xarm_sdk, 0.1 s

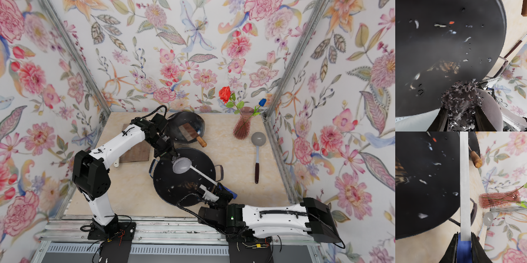R 170 -172 119, 92 4 -39, 37 -40 84, 18. L 290 39 168, -15 -56 -81, 32 -81 50, 30. Camera -124 -72 875, 64 0 -77, 1 -100 1
right.set_servo_cartesian([169.6, -171.8, 118.6, 114.7, -22.3, 82.5])
right.set_gripper_position(163)
left.set_servo_cartesian([290.1, 39.5, 168.3, 148.6, 17.6, 11.2])
left.set_gripper_position(274)

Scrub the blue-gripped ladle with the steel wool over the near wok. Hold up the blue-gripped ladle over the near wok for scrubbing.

right.set_servo_cartesian([168.4, -169.9, 116.5, 115.2, -22.5, 82.3])
right.set_gripper_position(0)
left.set_servo_cartesian([300.3, 36.6, 165.0, 148.2, 17.2, 10.5])
left.set_gripper_position(0)
